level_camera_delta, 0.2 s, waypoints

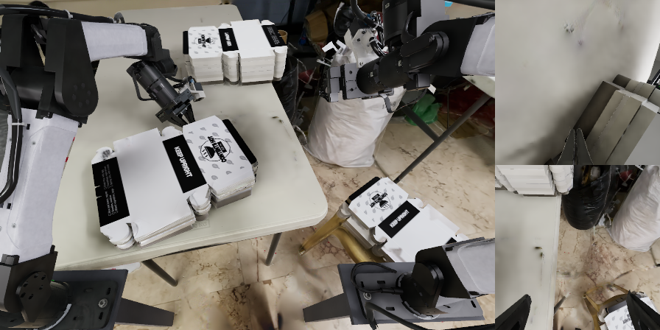R 219 307 440, -15 72 68, 98 0 22, 91. L -139 439 443, 59 73 -34, 70 -68 -24, 0. Camera 460, 1 81 59, 100 -2 0

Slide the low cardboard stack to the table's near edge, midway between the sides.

R500500500500500500501 L479496507
